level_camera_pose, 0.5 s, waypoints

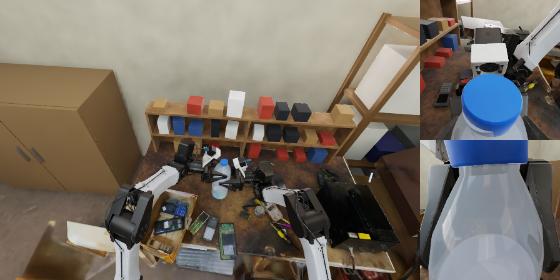R 68 719 477, -100 -4 -7, -8 9 99, 63. L 77 675 482, 98 22 0, 1 -8 -100, 63. Camera 881, 2 72 70, 100 -3 0
R517680369400496493492509599063 L519669371598522500501492400063

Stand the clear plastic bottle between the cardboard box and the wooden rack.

R517679369400496492492509599095 L519669370598522499501492400057
